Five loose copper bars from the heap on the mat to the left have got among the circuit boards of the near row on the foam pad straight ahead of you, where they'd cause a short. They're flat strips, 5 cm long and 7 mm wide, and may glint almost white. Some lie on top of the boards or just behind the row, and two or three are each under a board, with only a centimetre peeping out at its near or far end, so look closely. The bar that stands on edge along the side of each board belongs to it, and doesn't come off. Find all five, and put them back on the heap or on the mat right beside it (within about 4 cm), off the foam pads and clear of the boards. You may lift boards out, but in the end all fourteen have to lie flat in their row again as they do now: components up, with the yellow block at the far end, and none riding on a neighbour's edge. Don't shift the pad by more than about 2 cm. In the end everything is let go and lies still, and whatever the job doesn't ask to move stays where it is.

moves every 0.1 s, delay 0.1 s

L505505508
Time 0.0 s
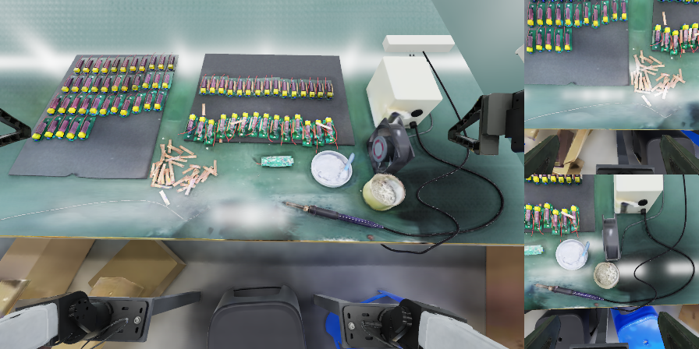C564 R580570298502589545600500497093 L401566301500588548600501497093

L510511515
L516518525500498500488
L518522529499496500488
L517523529499495500495
L515522529499494500492
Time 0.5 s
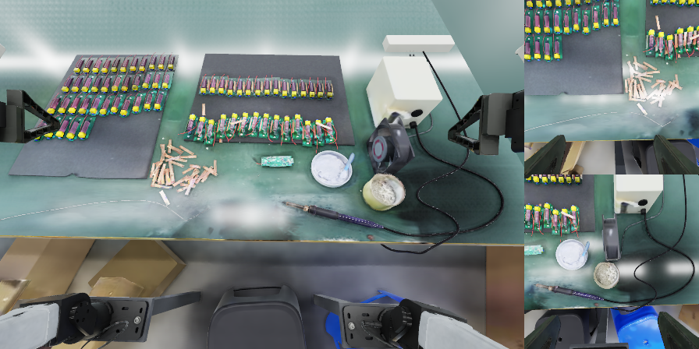C564 R580570298502589545600500497093 L407572310502588548600501494081

L515522529499493500492
L516523530500494500500
L511517520500494500500
L511516520499495500491
L513516525500495500491
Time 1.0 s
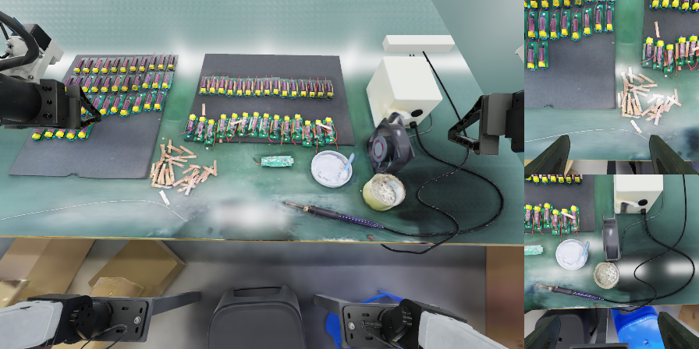C564 R580570298502589545600500497093 L414581321500588547600501497071

L517521532501495500500
L512515523500496500500
L512514521500495500492
L514514526501495500492
L518517533502496500500
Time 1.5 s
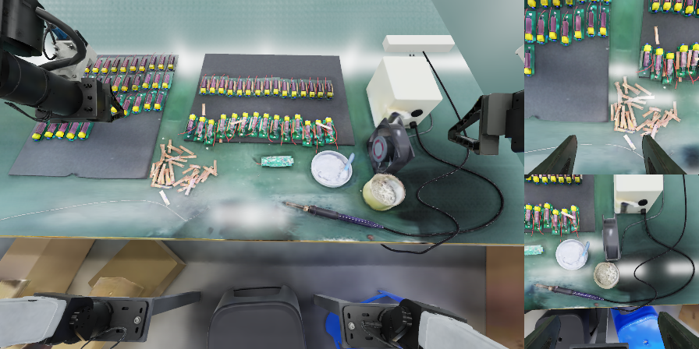C564 R580570298502589545600500497093 L420590330499589545600501500059

L513510526502496500500
L513505528504496500491
L515502533506496500491
L520507539506496500500
L514506528503496500500
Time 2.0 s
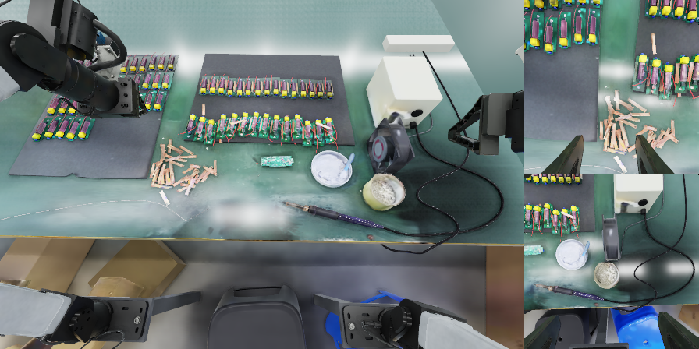C564 R580570298502589545600500497093 L426599340498589545600501502049

L514507528503496500492
L515505533505496500492
L520508539505496499500
L515507529504497500500
L515507529504496500491
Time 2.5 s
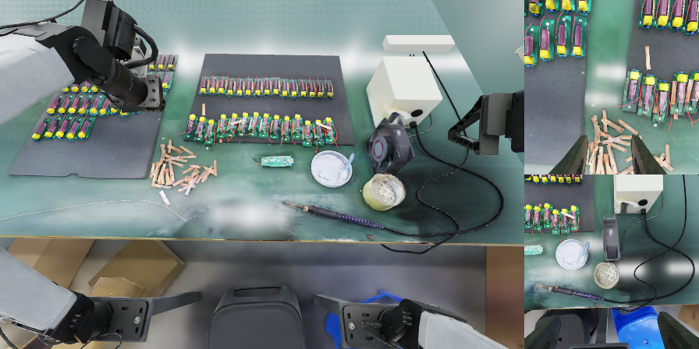C564 R580570298502589545600500497093 L433607351497590544600502504041

L517506533504496500491
L521509539505496499500
L515508529504497499500
L515510528503496500492
L517507533504496500492
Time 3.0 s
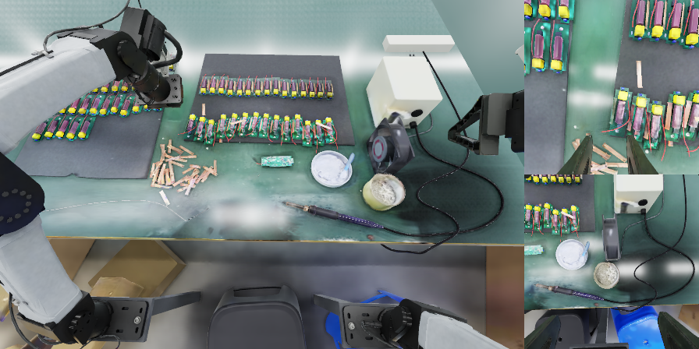C564 R580570298502589545600500497093 L439614360496590544600501506030

L521511537504496500500
L520520532503497500500
L517522528502497500500
L513518524503497500500
L511510520503497500500
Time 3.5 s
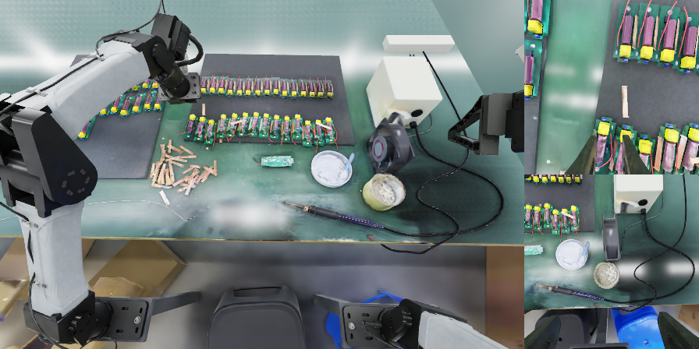C564 R580570298502589545600500497093 L446623372495590544600501507025

L509506516503497500495
L508505514504498500495
L507506512503498500500
L506506511503498500500
L506505510503498500500
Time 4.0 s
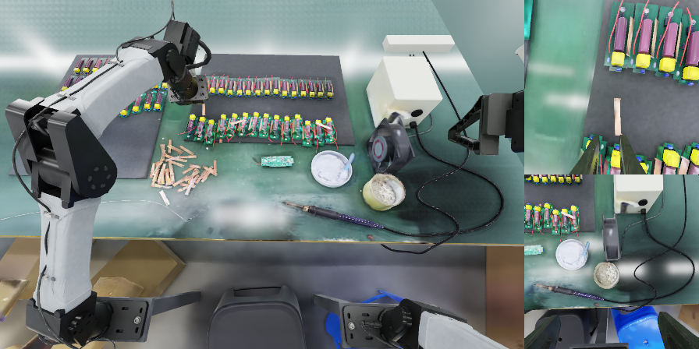C564 R580570298502589545600500497093 L448629376495589544600501509020

L506504510503498500500
L506502512504498500500
L506503512504499500500
L505501510503499500500
L505499508503499500500
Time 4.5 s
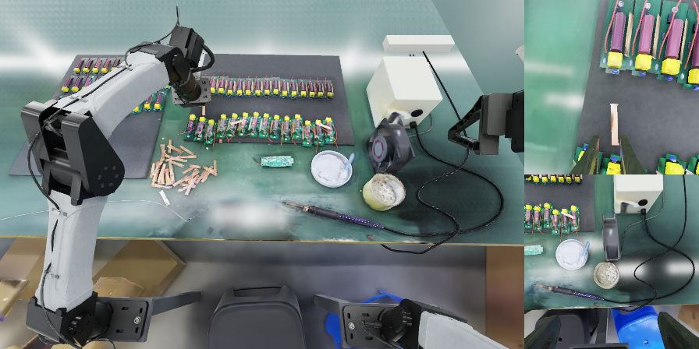C564 R580570298502589545600500497093 L449632377495590544600501509020

L504496507503499500500
L504496506503499500500
L504496506503499500500
L504496506503499500500
L503497505
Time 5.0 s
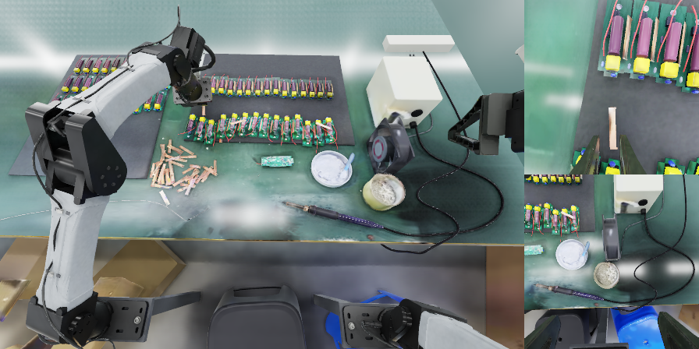C564 R580570298502589545600500497093 L449632378495589545600501509020

L501499503
L500501502
hold
hold
hold
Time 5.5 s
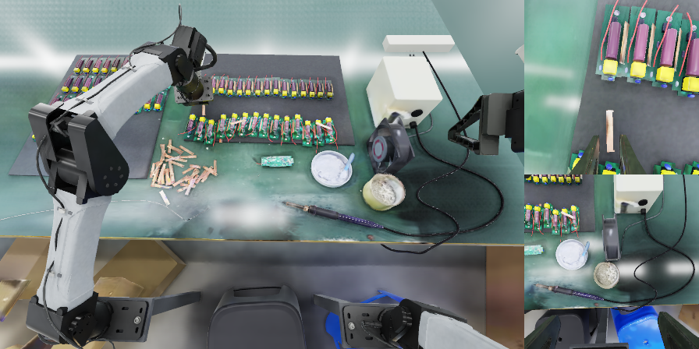C564 R580570298502589545600500497093 L450632379494588546600501510020

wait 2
L498504500
L497510499
L496512496
L494516490496500501500
L494512493
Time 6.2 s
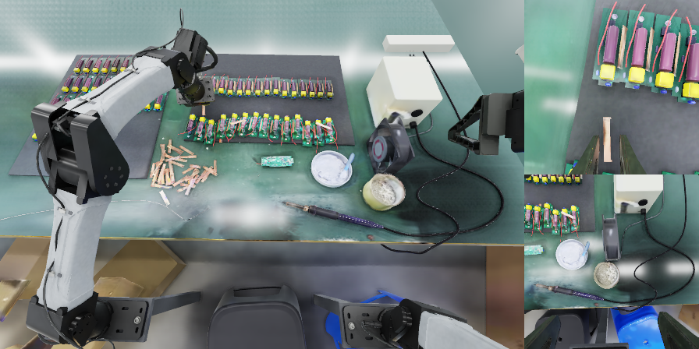C564 R580570298502589545600500497093 L450634380495587549600500510020

L494512492
L495506493
L495505493
L495504495
L495505494
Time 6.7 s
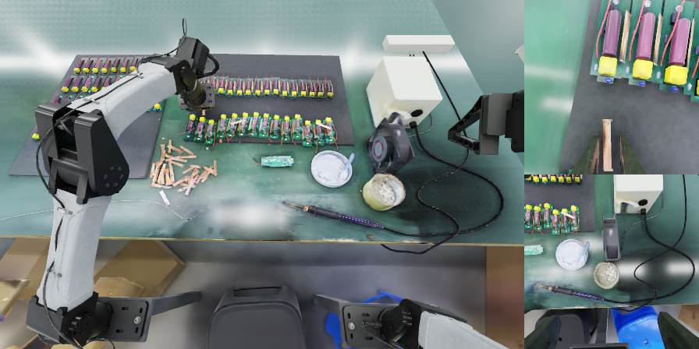C564 R580570298502589545600500497093 L450638380495588548600501510020

L496506494
L496505493
L496502494
L496502494
L496501494
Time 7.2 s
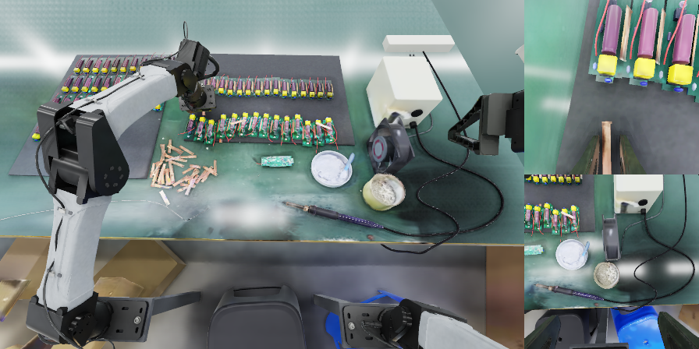C564 R580570298502589545600500497093 L450639380495587548600500510020

L496501494
L496501494
L496501494
L497501494
L497501494
L498501496
L498501497
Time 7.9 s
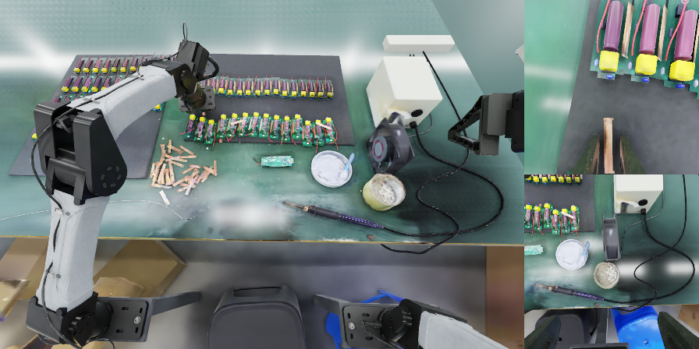C564 R580570298502589545600500497093 L450639379495588548600501510020

L499501498
hold
hold
hold
L500500500500500500487
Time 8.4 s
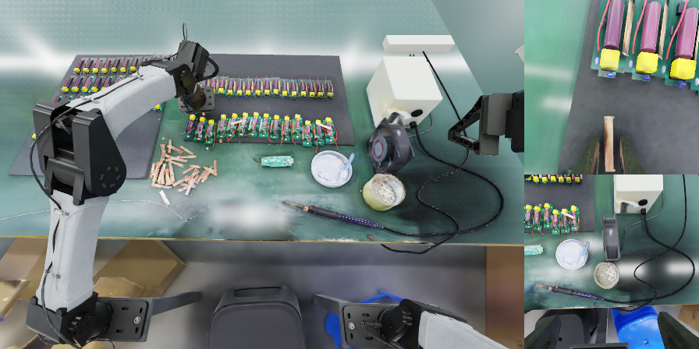C564 R580570298502589545600500497093 L450639379495588548600501510020

L500500500500500500487
L501501500500500500495
L503501500
L503500500
L503500500
L502492500501500499500
L502484500503500499500
L502475500504500499500
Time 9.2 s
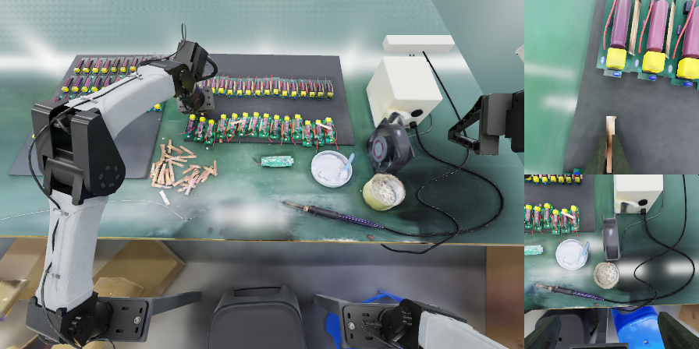C564 R580570298502589545600500497093 L449639378494588547599502510006

L502466502506500498500
L502466505507500498500
L503468507507500498500
L502472508507499499500
L502477507506499499500
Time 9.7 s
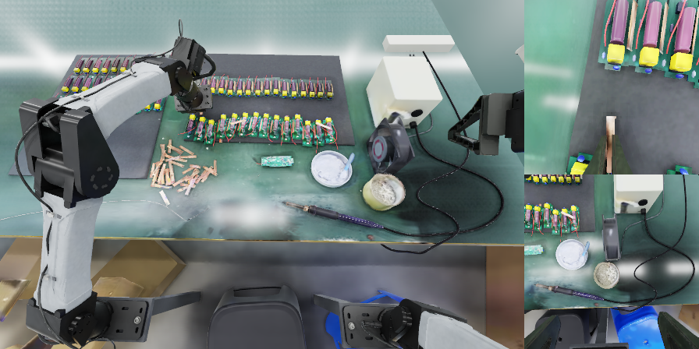C564 R580570298502589545600500497093 L449636377495588547600500510006

L502478507506499499500
L502478507506499499500
L502480507506500499500
L501484506505500500500
L501491504
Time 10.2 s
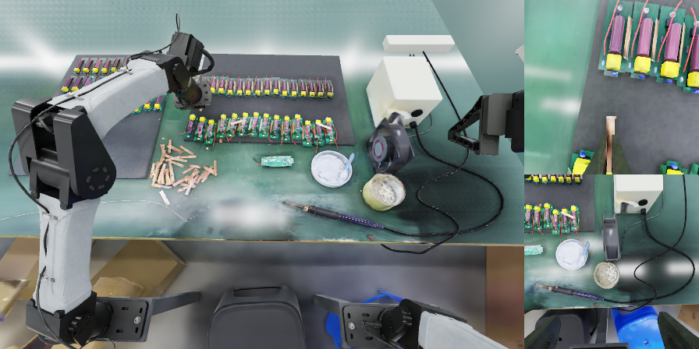C564 R580570298502589545600500497093 L449632378496587550600499510006

L500499502
hold
hold
hold
hold
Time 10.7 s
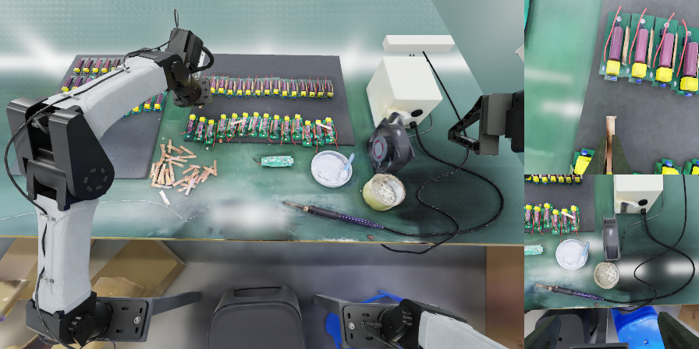C564 R580570298501589545600500497093 L449630378495586551599499510006

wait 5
L500502500
L500503500
L500503499
L500503499
L500503499
L500503499
L500494494
L500485489
L500480476
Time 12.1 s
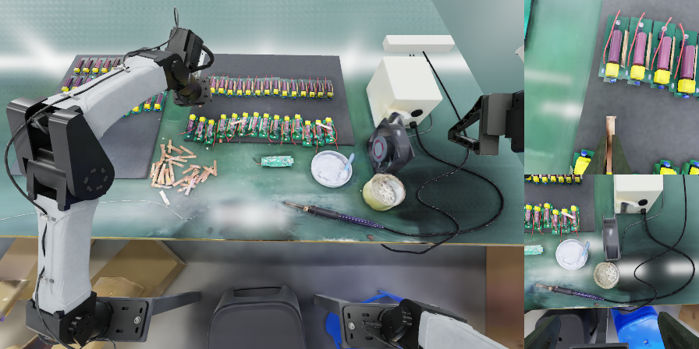C564 R580570298501589545600500497093 L449630378495586552599499510006

L499474464
L498473457501499499500
L498476456
L496485468
L495493466499497499500
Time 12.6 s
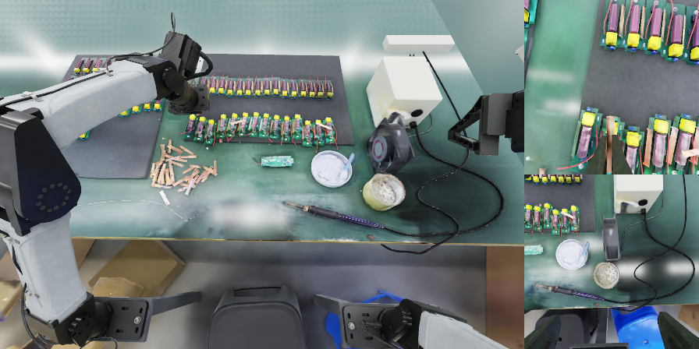C564 R580570298501589545600500497093 L450625365496586551600500507006

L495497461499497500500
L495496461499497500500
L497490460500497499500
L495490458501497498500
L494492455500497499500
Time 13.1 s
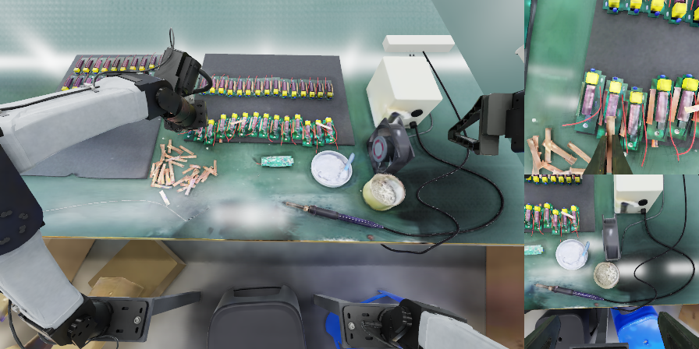C564 R580570298501589545600500497093 L450625351495587549600502507006

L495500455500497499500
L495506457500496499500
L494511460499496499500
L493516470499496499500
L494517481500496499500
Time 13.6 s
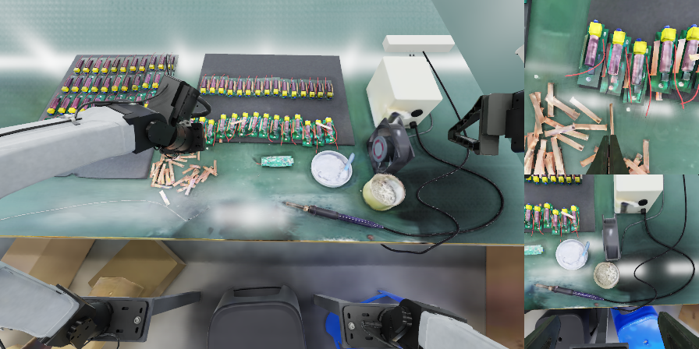C564 R580570298501589545600500497093 L451627336496587549600501507003

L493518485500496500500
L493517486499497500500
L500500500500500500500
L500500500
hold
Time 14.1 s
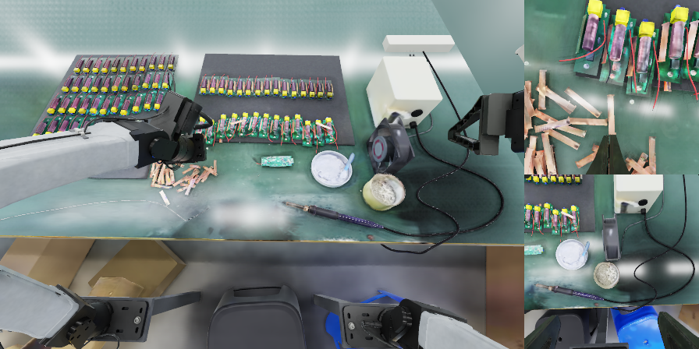C564 R580570298501589545600500497093 L451631333496587550600501508003

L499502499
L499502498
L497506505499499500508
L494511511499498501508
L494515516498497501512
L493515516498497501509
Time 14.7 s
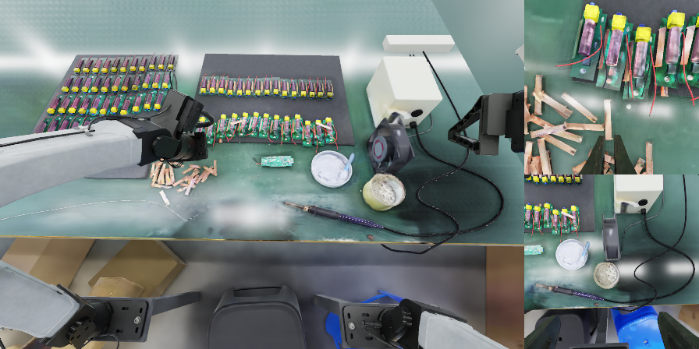C564 R580570298501589545600500497093 L451632335495587550600501508013

L492510513499497500500
L494509509
L495509507
L496509505
L495510503
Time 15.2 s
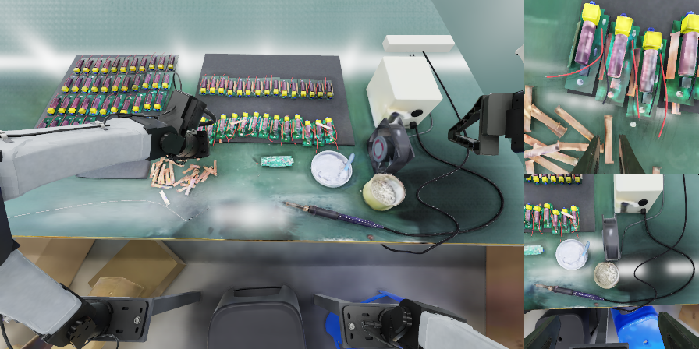C564 R580570298501589545600500497093 L450637339494587549600501510019

L495510502
L495509501
L493512499
L493513499
L493513497497499501500
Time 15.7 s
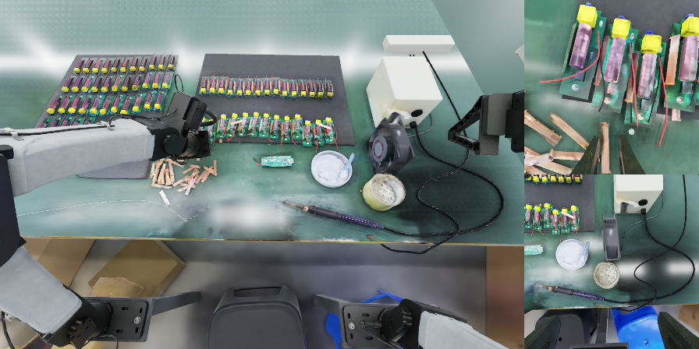C564 R580570298501589545600500497093 L451638340495586551600500510019

L492513495496499501500
L492510496497499501500
L492509496497499501500
L492509496497499501500
L492509496497499501500
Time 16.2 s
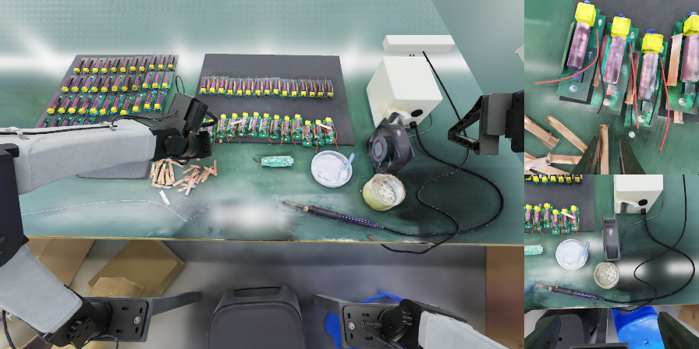C564 R580570298501589545600500497093 L451639340495586550600501510019

L493509496497499501500
L496507495
L498506495
L499504496
L499503497
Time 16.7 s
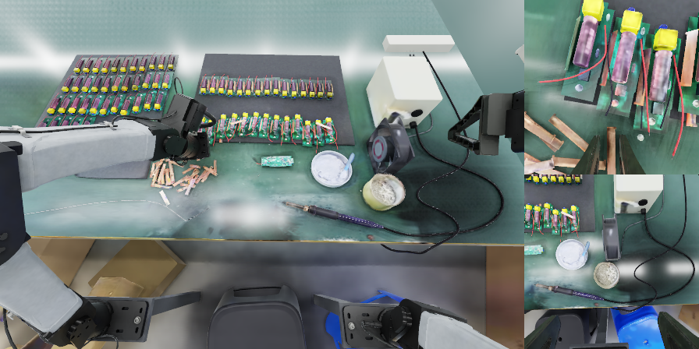C564 R580570298501589545600500497093 L449640340494587549599501511019

L499502497
L500502497
L500502497499500500487
L500502497499500500487
L500502497
L500502497
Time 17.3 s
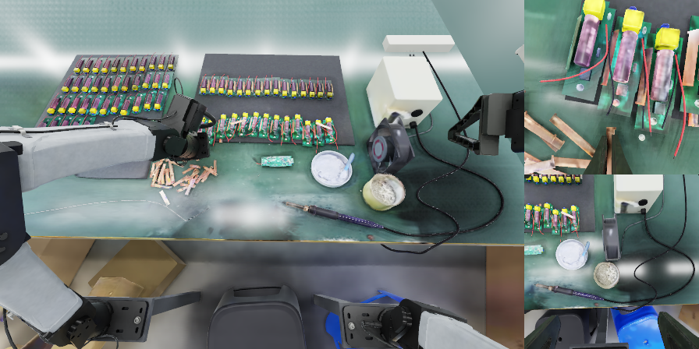C564 R580570298501589545600500497093 L449640340493587549599502511006

L500502498
L500502498
L501495497500500499507
L501489497502500499500
L502481498503500498500
L503474499504500498500
L504474502505500498500
L505475506507500497500
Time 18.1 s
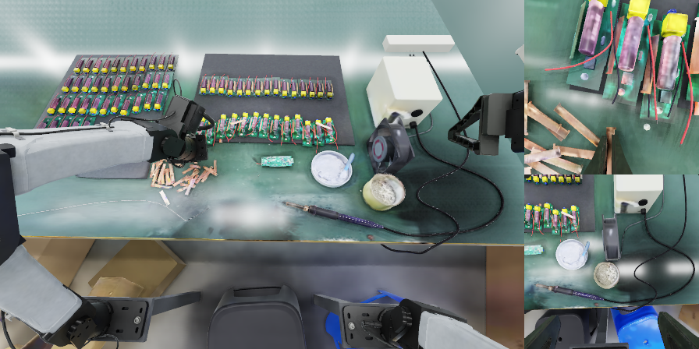C564 R580570298501589545600500497093 L448640337493588546599503510006

L505475508507499497500
L505477509507499497500
L505476510507499497500
L505476510507499497500
L504479509507499498500
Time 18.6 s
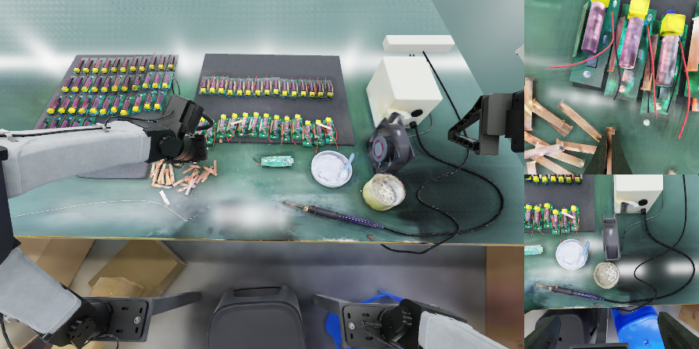C564 R580570298501589545600500497093 L448639337493588547599502510006

L504485508505499498500
L503491506504499499500
L502495505
L502496504
L501496503
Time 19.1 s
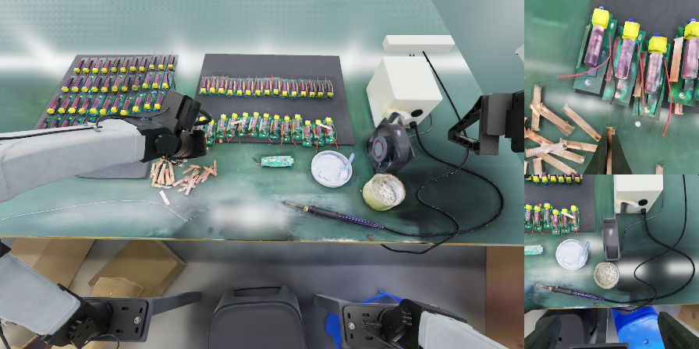C564 R580570298501589545600500497093 L449635338495586551599499511006

L501497503
L501497503
L501497502
L501498501
hold
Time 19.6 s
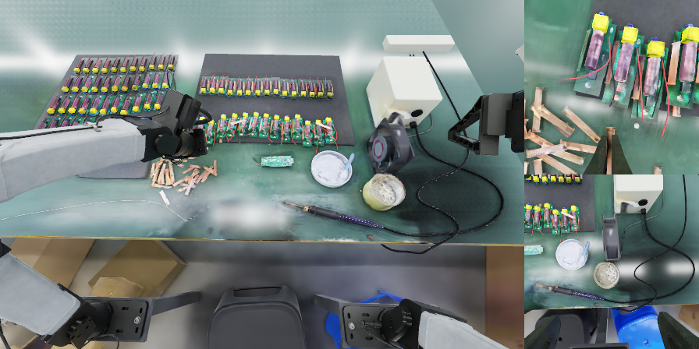C564 R580570298501589545600500497093 L449634339494585552599500512006

hold
L499498490499500501500
L497498481497501501500
L496500480497500501500
L493510475495500502500
L491519471493500503500
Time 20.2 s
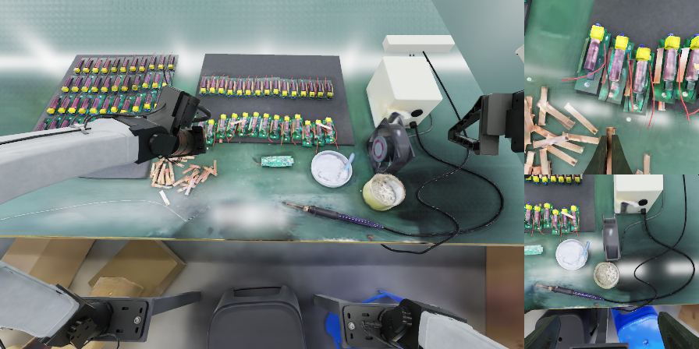C564 R580570298501589545600500497093 L450629338496584554599498511006

L490521470492500504500
L491518473493500503500
L492515478494500503500
L492518482495500503500
L492521485495499503500
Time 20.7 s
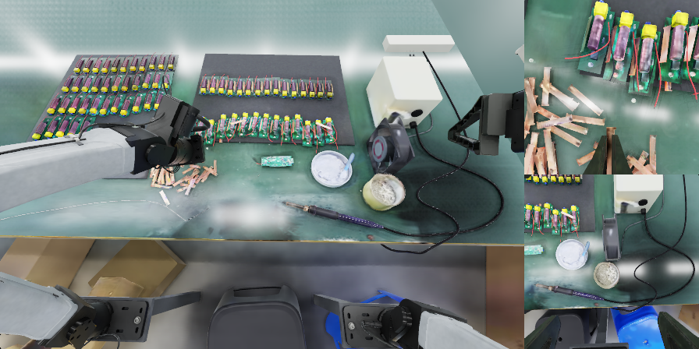C564 R580570298501589545600500497093 L450631332496585552599499510006

L492523486495499503500
L493524487495500502500
L493525487495500503500
L492524486494500503500
L493523487494500503500
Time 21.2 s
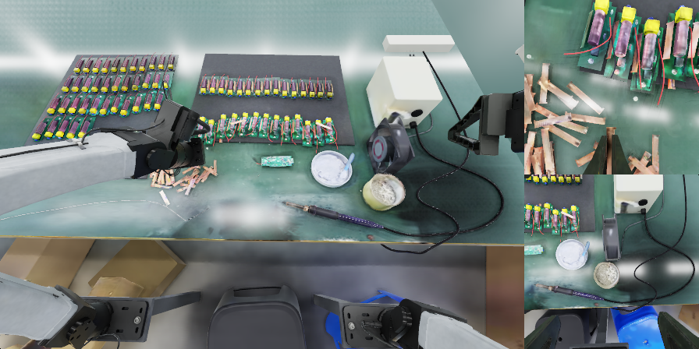C564 R580570298501589545600500497093 L449632331496585553599498511006

L493522487494500503500
L493522487494500503500
L492522486493500503500
L493522486493500503500
L494519489494500503500
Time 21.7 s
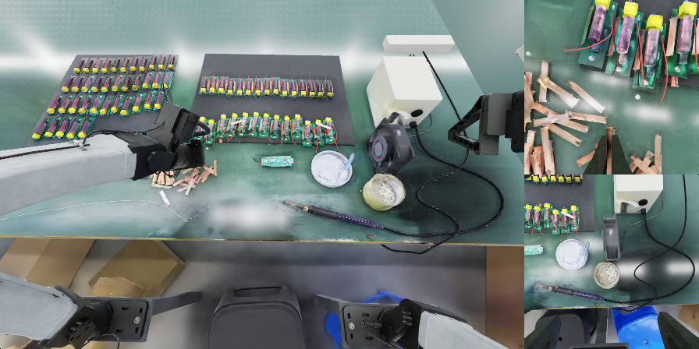C564 R580570298501589545600500497093 L449634330495585552599499511006

L496515492495500502500
L497511494496500502500
L498506497
L500502499
hold
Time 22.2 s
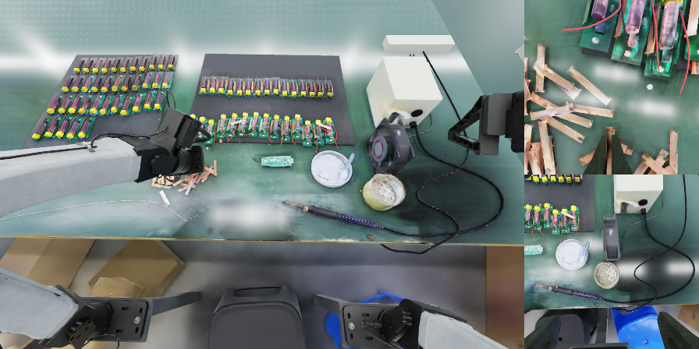C564 R580570298501589545600500497093 L448638328493587548599502511006

hold
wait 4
L501499501501500499519
L501499501501500499519
L501499501501500499510
hold
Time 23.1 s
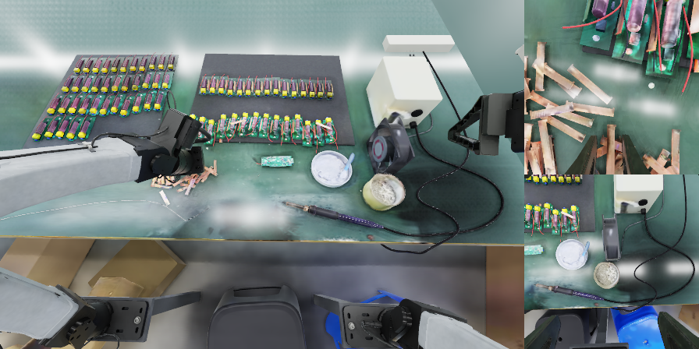C564 R580570298501589545600500497093 L448638328493588548599502511024

hold
hold
L499489497
L498479495
L500463497501505500500
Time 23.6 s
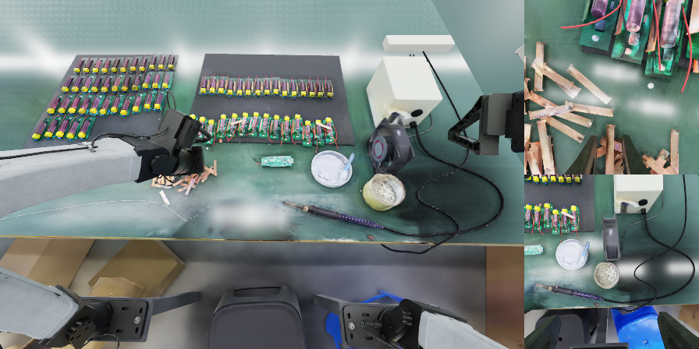C564 R580570298501589545600500497093 L447638327493588547599503511024

L505445505504510498500
L515446517506518496500
L522454525508524496500
L523470525506527497500
L522479524504528498500
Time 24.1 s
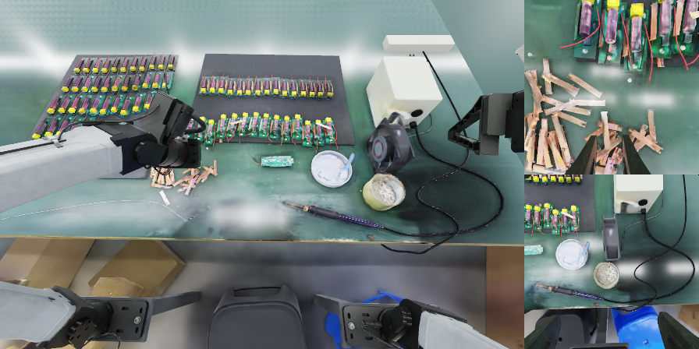C564 R580570298501589545600500497093 L451628327501588547600501495024

L524483527504529498500
L524489526504529499500
L524493525503530499500
L524492525504530499500
L525490526504530498500
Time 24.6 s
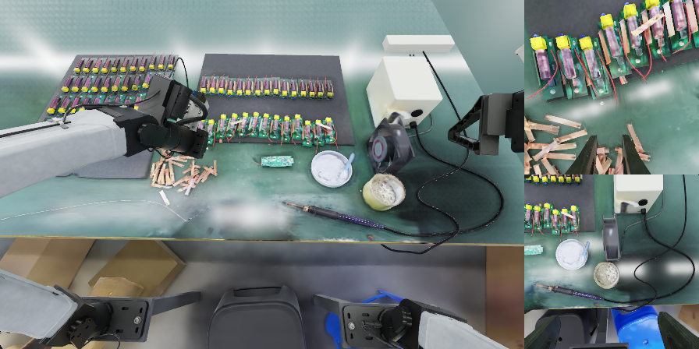C564 R580570298501589545600500497093 L459626335518588545593499464024

L524489525504530498500
L524490524504530498500
L523490523504530498500
L524491523504531498500
L524491523505531497500
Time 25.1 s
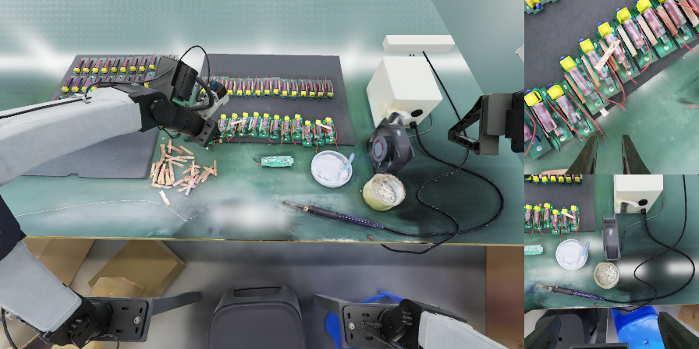C564 R580570298501589545600500497093 L468625343534587536576498435024

L524490523505530497500
L523490523505530496500
L522491524505529496500
L521493524506528496500
L518496523506524496500
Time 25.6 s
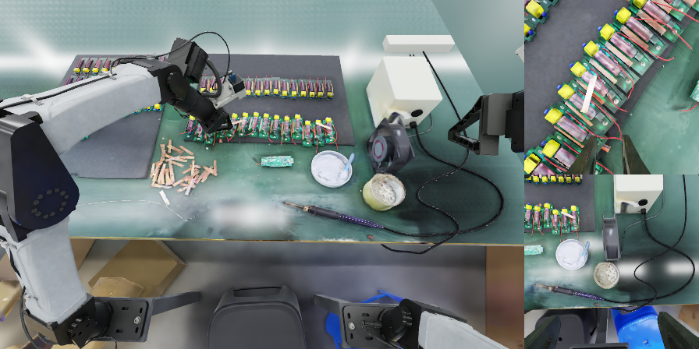C564 R580570298501589545600500497093 L477626350545586522550496413024

L514498521506519496500
L510498518505515496500
L506498515504510496500
L504498514503507496500
L502499512502505497500
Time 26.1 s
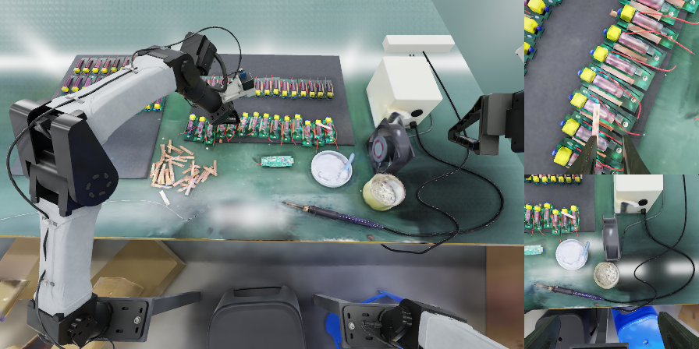C564 R580570298501589545600500497093 L482628356550585516533498406024

L501499511502505497500
L501500511502504498500
L501500511502504498500
L500499510503503497500
L500497507502503497500
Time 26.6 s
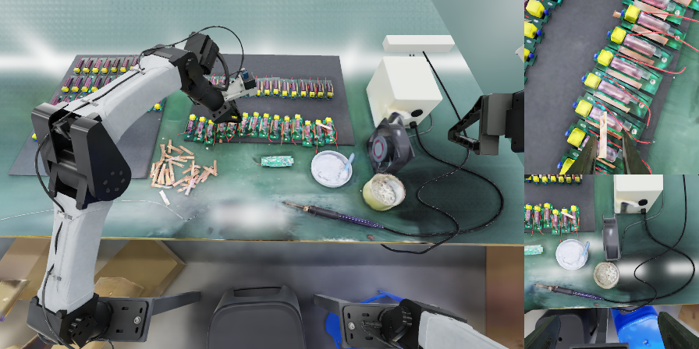C564 R580570298501589545600500497093 L482630359551585514530498405024

L499495506502502497500
L499496505502502498500
L499496505502502498500
L499496505501502498500
L499496505
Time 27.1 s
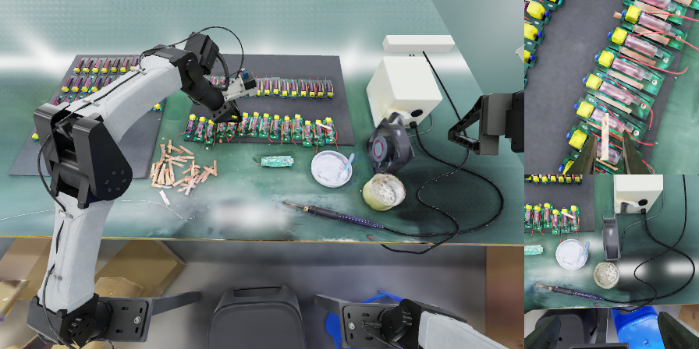C564 R580570298501589545600500497093 L483630360552584514529499404024

L499498502
hold
hold
hold
L502505498500499500500
